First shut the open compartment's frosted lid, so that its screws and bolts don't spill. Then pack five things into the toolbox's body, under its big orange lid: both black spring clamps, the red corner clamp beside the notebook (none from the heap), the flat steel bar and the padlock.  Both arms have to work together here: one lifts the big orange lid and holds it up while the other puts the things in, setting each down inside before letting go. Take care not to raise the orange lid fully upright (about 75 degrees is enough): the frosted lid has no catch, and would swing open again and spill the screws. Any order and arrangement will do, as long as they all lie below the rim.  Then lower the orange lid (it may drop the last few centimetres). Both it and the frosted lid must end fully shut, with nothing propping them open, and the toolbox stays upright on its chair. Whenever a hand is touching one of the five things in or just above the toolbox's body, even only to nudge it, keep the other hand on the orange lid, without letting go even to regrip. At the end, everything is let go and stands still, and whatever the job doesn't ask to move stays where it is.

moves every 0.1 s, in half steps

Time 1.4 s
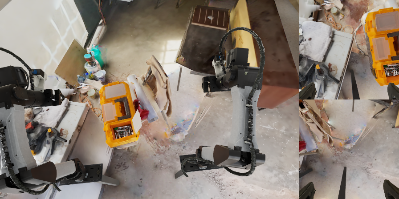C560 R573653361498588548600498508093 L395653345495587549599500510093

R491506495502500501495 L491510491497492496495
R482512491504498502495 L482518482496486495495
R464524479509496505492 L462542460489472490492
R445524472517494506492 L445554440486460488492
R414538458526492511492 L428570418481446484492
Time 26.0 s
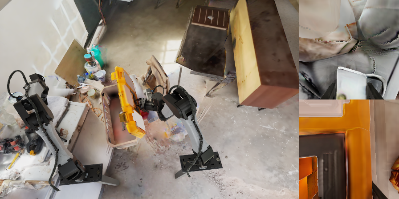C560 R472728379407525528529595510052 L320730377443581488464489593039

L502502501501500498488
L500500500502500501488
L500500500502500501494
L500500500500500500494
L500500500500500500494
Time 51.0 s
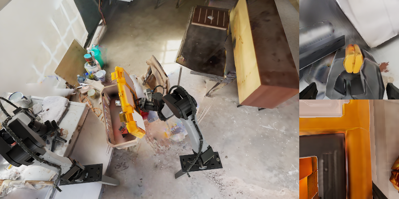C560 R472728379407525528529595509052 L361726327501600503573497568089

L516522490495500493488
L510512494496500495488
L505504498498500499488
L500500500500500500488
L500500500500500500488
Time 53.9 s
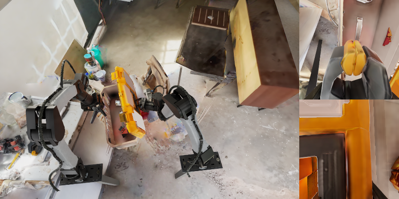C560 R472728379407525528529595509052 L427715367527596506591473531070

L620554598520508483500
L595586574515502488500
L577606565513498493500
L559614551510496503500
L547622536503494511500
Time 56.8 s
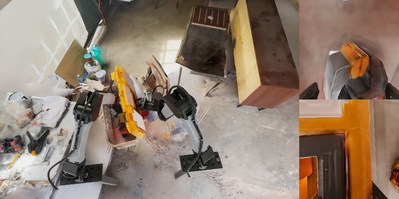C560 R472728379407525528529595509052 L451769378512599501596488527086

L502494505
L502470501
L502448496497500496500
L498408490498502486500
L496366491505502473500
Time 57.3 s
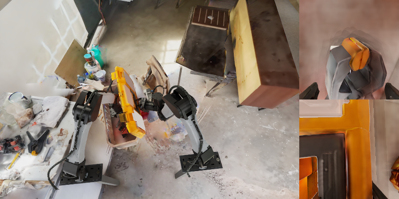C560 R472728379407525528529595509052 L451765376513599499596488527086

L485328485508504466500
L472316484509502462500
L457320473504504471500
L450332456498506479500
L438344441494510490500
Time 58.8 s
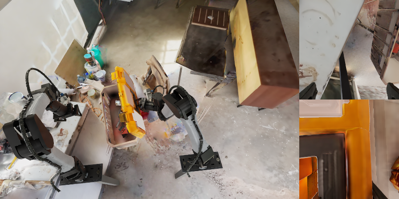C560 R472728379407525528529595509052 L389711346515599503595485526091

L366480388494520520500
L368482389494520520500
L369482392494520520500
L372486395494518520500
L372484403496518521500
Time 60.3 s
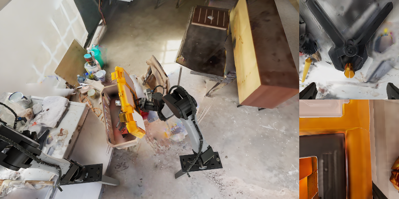C560 R472728379407525528529595509052 L341712311495600497597505522091

L495494502
L496494500
L497496501
hold
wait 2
L495514502505502496500
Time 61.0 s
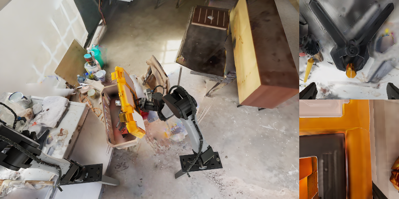C560 R472728379407525527529595509052 L341712311494600498598506521091

L487532504507504490500
L486552506507504490500
L489566508505502491500
L498568508503502495500
L509572505
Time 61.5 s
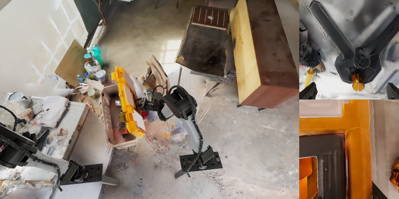C560 R472728379407525527529595509052 L337720311496600500598504520091

L518568500501500494500
L521560498500500491500
L516542499500500491500
L515528501501500494500
L515522501501500494500
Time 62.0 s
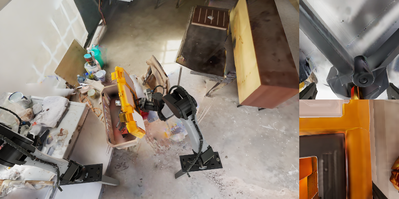C560 R472728379407525527529595509052 L338726311497600499598503520091

L518518500501500494500
L519518498500500491494
L521518499500500491494
L519516498500500491488
L514512498499500493488
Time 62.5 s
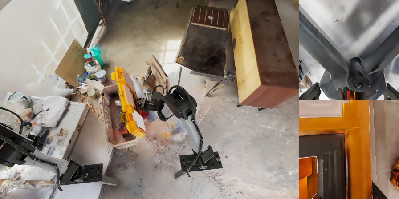C560 R472728379407525527529595509052 L339728311499600500598501520079

L507506499499500497488
L504502500501500498488
L503500499500500500488
L503500499500500500494
L503500499500500500494
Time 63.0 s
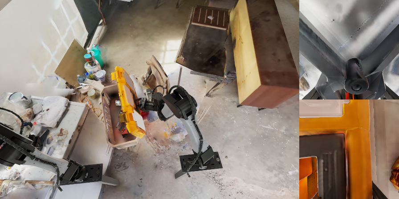C560 R472728379407525527529595509052 L340728311500600500598500520073

L503500499500500500494
L503500499500500500504
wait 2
L513478496498500495500
L523454490494500490500
L525408490495498488500
L519362494497496492500
L532350530504490502500
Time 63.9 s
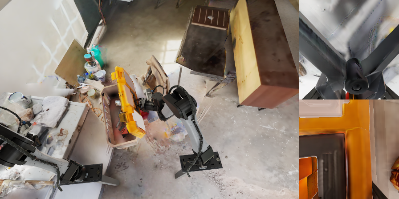C560 R472728379407525527529595509052 L342719310505600497598495521073

L565362556507488504500
L616416580506486497500
L641458593506486492500
L648486592506482489500
L650494589504480488500
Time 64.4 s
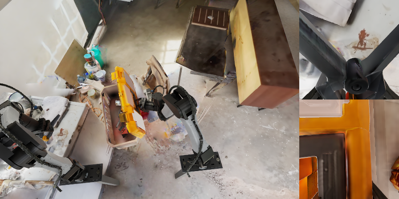C560 R472728379407525527529595509052 L365709327508600500597492521073

L642492591506478489500
L640490595507478490500
L638490598509478491500
L636492602511478492500
L637494605509480491500
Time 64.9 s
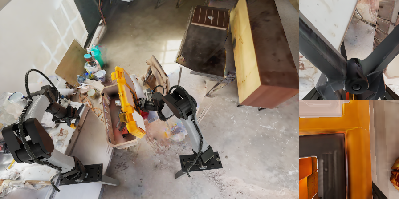C560 R472728379407525527529595509052 L397710344515599500596485523073

L635498608510480489500
L635498617510480489500
L635494622513482489500
L633502625516484490500
L633514625518486491500
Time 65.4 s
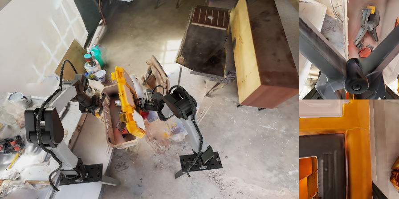C560 R472728379407525527529595509052 L426714362522598501594478525073

L618548608517488493500
L602574598517490493500
L576602575514490498500
L559616564514490503500
L541622551510492512500
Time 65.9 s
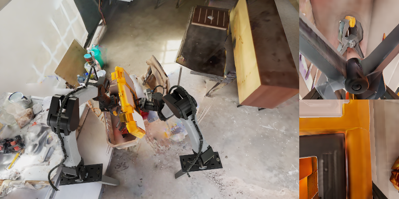C560 R472728379407525527529595509052 L444735372524597502594476526073

L531624541507494522500
L518608539506496523500
L514588543509496522500
L507564551514498516500
L506554553517498511500
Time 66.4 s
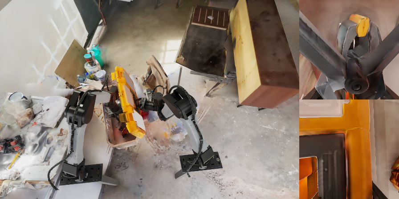C560 R472728379407525527529595509052 L449758372515599497595487527073

L501548541514498507500
L500546531510498507500
L501528530510498507500
L498518526510498507500
L498518526510498507500
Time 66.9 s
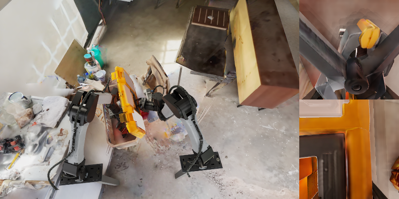C560 R472728379407525527529595509052 L449763372514599497595488527073

L498518526510498507500
L498518526510498507500
L498518526510498507500
L498518526510498507500
L498518526510498507500
L498506526510498507500
L498494526510498507500
L498494526510498507518
L498494526510498507518
L498494526511500506512
L497494523508500506500
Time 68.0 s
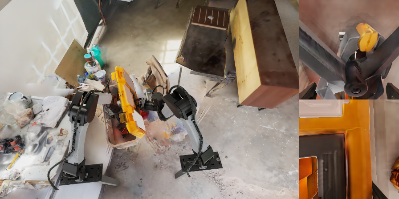C560 R472728379407525527529595509052 L449763373513599499595488527090

L498494521506500505500
L500496518505500503500
L499476502500500500500
L498458486494500499500
L495416479494502490500
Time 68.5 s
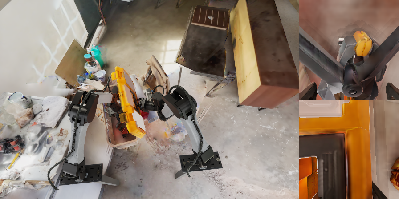C560 R472728379407525527529595509052 L448761375511599500596489527090

L494374481499502479500
L481334479502502474500
L469322473502504474500
L452324462498504481500
L440336446492506489500
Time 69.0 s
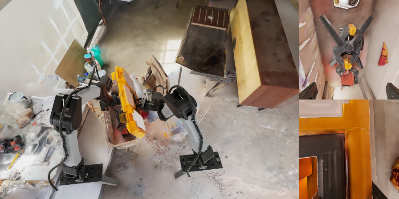C560 R472728379407525527529595509052 L443732375520598506594479527090

L422354433490510493500
L409362433493512492500
R499500502501500494490 L387384426497512492500
R497500501504500488490 L377402421497512492500
R494500499506500476490 L375422415497512492500
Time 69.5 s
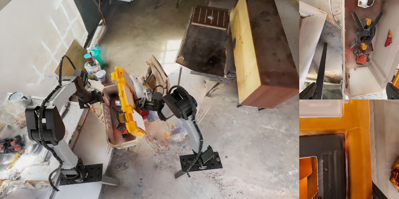C560 R472728379408527528530595510052 L420709366521598506594478528090

R490502497509502464490 L380440406496512491500
R488502498512502450490 L399454412496512491500
R486504497514502442490 L415458420497512489500
R484506496516502434490 L441462440500510491500
R484508496517502432490 L453464456502506492500
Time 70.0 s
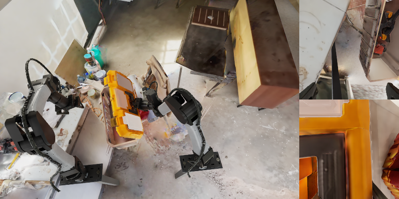C560 R470729379420551531558580516052 L397703354522598503593478529090

R485510499519502429490 L480468474506506492500
R487512500519502429490 L496470487508506493500
R490514502518502430490 L509472491507506495500
R490514502519504433490 L510474494505504494500
R492512503519502438490 L512474495505504494500
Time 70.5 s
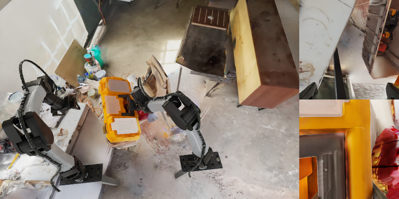C560 R468732378449577539586546522052 L394702352522597503593478528090

R490512502517500441490 L509474496507504495500
R492512503516498447490 L511478497507502495500
R494512503516498452490 L508484497505502496500
R494510503515498458490 L504494497
R494510503513496462490
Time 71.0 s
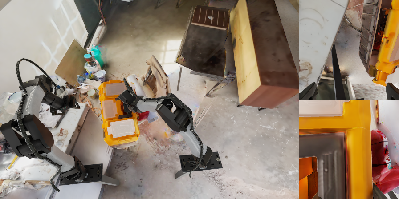C560 R467734377474586545596517523052 L395698352524597506593475526090

R494508503513496466490 L498504499
R494508503511496470490 L497504501
R494506503511494474490 L497504501
R495506504509494478490 L497504501
R495504504508494484490 L499504502
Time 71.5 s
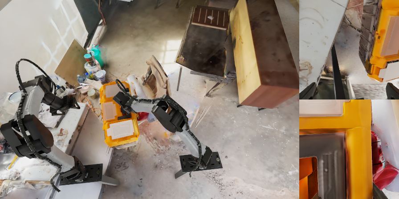C560 R467735377486587547597503523052 L395698352525597506593475526090

R495504504507494486490 L499504502
R495502504507492490490 L499504502
R495502504507492490490 L499504502
R495502504507492490490 L499504502
R495502504507492490490 L499504502
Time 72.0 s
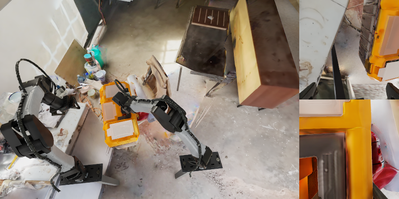C560 R467735377488587548597501523052 L395698352525597506593475526090

R495502504506492492490 L499504502
R495502504505492494490 L499504502
R495500504505492496490
R495500504504492497490
R495500504504494497490
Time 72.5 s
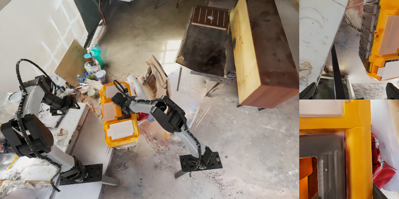C560 R467735377490587549597499523052 L395699352525597505593475526090

R495500504503494499490
R495500504503494499490
R495500504503494499490
R495500504503494499490
R495500504503494499490
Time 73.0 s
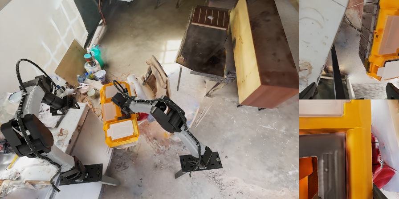C560 R467735377490586549597498523052 L395699352525597505593475526090

R495500504
R495500504
R496500503
R498500504500498500521
R499500502499500502521
